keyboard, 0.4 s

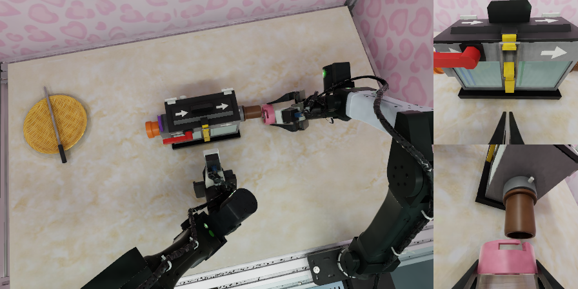R 161 729 301, -86 51 8, -18 -44 88, 56. L -14 702 163, -17 35 92, 98 0 18, 3. Camera 767, 0 96 28, 100 0 0

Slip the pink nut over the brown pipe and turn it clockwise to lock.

R> s1 x11 L> x1
